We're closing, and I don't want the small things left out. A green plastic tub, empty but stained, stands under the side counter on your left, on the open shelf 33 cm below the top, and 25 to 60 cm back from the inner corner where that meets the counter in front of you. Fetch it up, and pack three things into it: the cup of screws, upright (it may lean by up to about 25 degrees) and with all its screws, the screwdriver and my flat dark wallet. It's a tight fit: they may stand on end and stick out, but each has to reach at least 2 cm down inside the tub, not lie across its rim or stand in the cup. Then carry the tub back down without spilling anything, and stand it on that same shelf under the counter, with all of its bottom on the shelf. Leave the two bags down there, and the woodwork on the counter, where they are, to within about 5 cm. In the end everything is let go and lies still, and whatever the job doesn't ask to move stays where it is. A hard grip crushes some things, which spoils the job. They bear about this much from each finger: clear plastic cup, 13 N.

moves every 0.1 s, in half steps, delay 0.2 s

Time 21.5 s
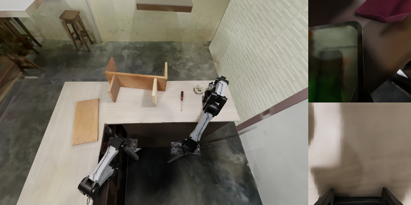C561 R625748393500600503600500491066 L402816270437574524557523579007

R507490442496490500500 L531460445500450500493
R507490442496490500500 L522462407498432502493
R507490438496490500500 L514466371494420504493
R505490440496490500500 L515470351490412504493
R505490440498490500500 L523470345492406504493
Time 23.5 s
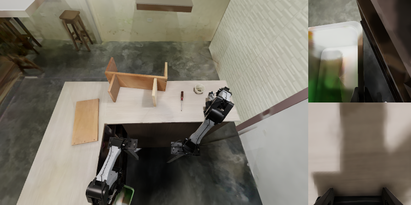C561 R624748369500600501600500503065 L436803213499579439406521528007

R498490496 L519392487494486498493
R500490500 L515416483490490498493
R500490504 L511428476486492497493
R502490506 L511450480488494497493
R504492508 L511464484490494498493
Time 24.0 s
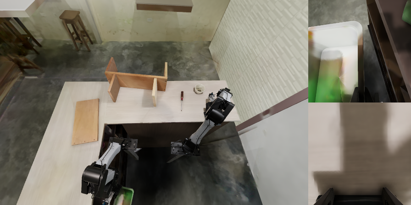C561 R624748366499600499600501503065 L438781211505578437404521519007

R504494508 L509472482490494498493
R504498508 L509472482488496497493
R504498508 L509470478488496499493
R504498506 L509470478486496499493
R504498506 L505470476486496499493
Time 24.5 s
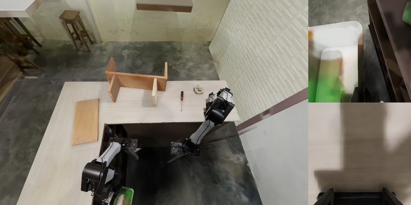C561 R624747366499600498600501503065 L438780212505578438404521518007

R504498506 L505478482490496500493
R504498506 L505486488494498500493
R504498506 L502494492
R504498504 L502498496
R502498504
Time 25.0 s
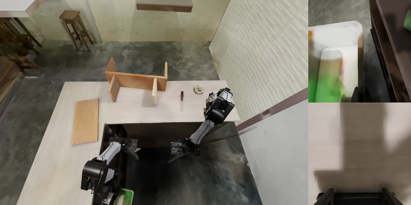C561 R624747366500600499600500503065 L439776209507575434404522516007

R502498504
hold
hold
hold
hold
hold
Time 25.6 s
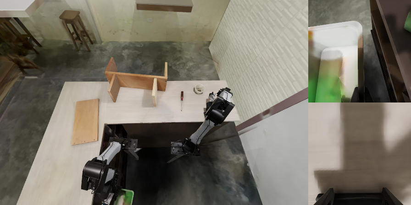C561 R624747366500600499600500503065 L439776209507575434404522515007

hold
R494490500496500504500 L501498516508500498493
R488480499494500506500 L504494534516498497493
R486462503492496506500 L505464554522496493493
R484452501492492508500 L505440570528496491493
R473450519494472504500 L496410584526498491493
R464454534496452500500 L487398596528500491493
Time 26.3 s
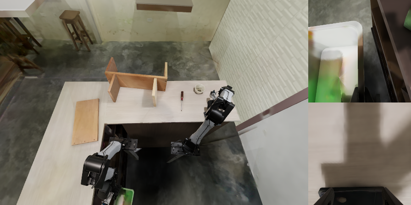C561 R626740369501600501600499504065 L440769212508577437404523515007

R449468556498430496492 L477396611529506489493
R441478571498414492492 L472402621529508487493
R438486577500408490485 L460412624525516487493
R440494579498406490489 L454412620519520489493
R442504575496410490489 L444422621514528491493
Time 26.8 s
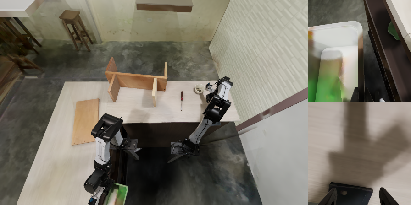C561 R619729381506600507593492537056 L431741222503576435405523522007

R442512573495412488494 L438432623510532490493
R443520565495420488500 L432448629508540490493
R445520561495426488500 L432456629506544490493
R459526552496442490500 L438464633504550490493
R470534543496456492500 L440466635500552492493
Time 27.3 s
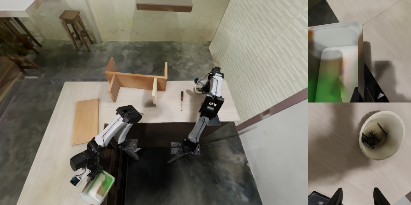C561 R606722400509598519556480581043 L409722247479575437418522553007

R485552523492476496500 L449468642498556494493
R491562512490488500500 L457470642498560496493
R498558506490494502500 L473470645498562498493
R498550504492496502500 L483470645496564498493
R496544500492498502500 L499472652496566498493
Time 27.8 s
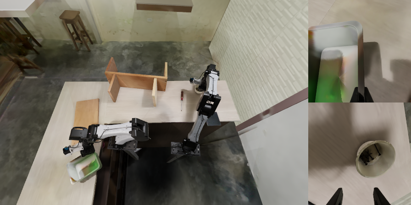C561 R603723405509597521541477588043 L395716276453575454451522584007

R496544500492498502500 L511474651496568498493
R496544498490498502500 L531476648496570500493
R494544496490498502500 L543480642494572500493
R494540496490498502500 L564484635494574500493
R496530496492498502500 L574484628494572502493
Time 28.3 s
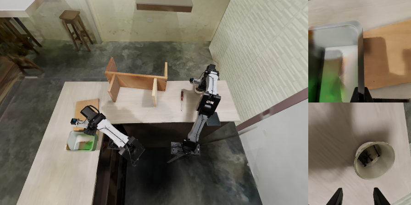C561 R603725406508597521540478589043 L396711316434575492511520597007

R498514498 L593490615496574502493
R500504498 L603492605496572504493
L618500590498572504493
R500496498 L626506580498572504493
R500496498 L637514563502572504493
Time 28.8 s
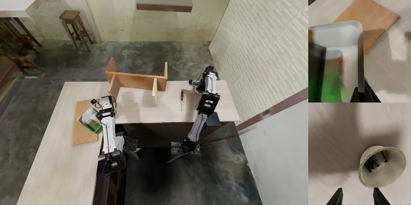C561 R603729406508598517540481590043 L414711341439575528560520578007

R498496498 L646524553502574504493
R500496498 L656536541502574504493
L660536536502572504493
L663534532504570504493
L661532528504566502493
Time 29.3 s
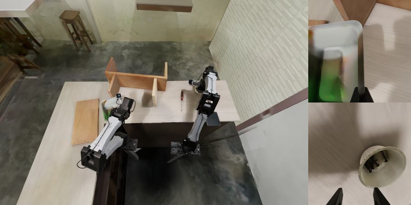C561 R603729406508598517540481590043 L450715355469574560595518526007

R500496502 L645528523504558502493
L633524518504552502493
R500496502 L596534513504538500493
R500496502 L566546507502526500493
L530554499500514502493
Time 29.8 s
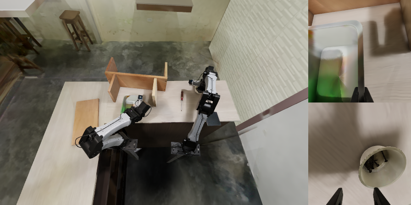C561 R603729406508598517540481590043 L477721358492573567598520490007

L514556497498508504493
L502550492496506506493
L498542490496504508493
L498528490496504508493
L500518492496504506493
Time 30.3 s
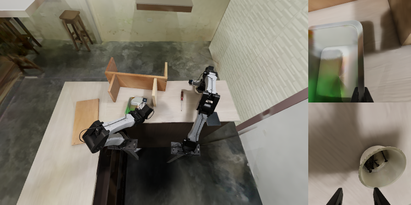C561 R603729406508598517540481590043 L481730359496574568597520484007

L500512494498502506493
L498512492498502506493
L496512492496502506493
L496512492496502506493
L494510494496502506493
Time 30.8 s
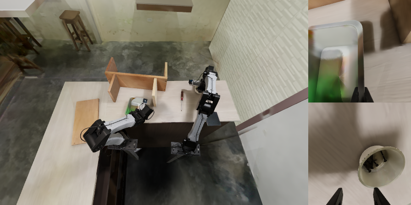C561 R603729406508598518540481590043 L482732358496574567596520483007

L494510494496502506493
L496506494
L496504496
L496502496
L496502498
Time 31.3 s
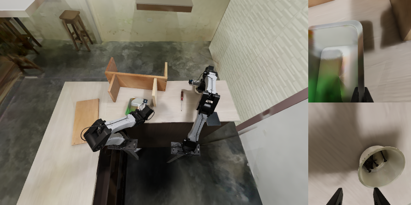C561 R603729406508598518540481590043 L481733358496575566596522482007

L496502498
L496502498
L496502498
L496502498
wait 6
L500500498500500500514
L500500498500500500514
L498498498500498500523
L502492502502498498512
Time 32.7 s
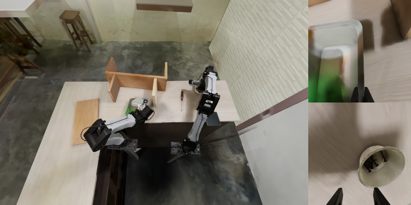C561 R603729406508598518540481590043 L480734357494576565595524481019

L498486498502498498506
L494480492500496500500
L499458484500498500500
L505438476500500498500
L511424480496510490500
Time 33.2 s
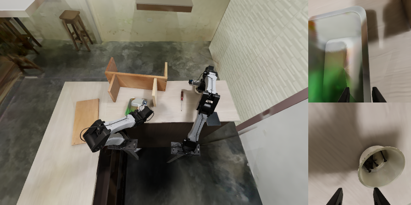C561 R603729406508598518540481590043 L478735354491578562594527480031

L509424484491518486500
L478438495483528475500
L456448504478538467500
L426448508486540457500
L422444506496546454500
